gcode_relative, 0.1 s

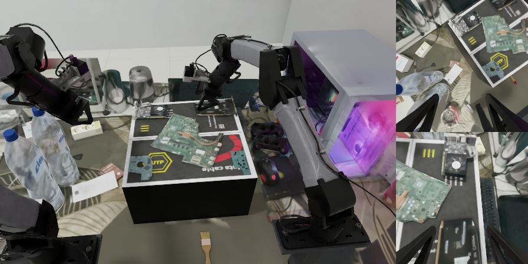R 509 -69 257, 5 58 -81, 100 -1 5, 91. L 292 274 386, 38 -26 -89, -57 -82 0, 86. Camera -266 8 820, 73 -7 -68, -9 -100 0

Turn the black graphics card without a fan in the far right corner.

T1 G91 G1 X-5.2 Y-3.7 Z2.5 A-0.2 B0.3 C-1.0 S92.0
T2 G91 G1 X0.0 Y0.0 Z0.0 A0.0 B0.0 C0.0 S86.4
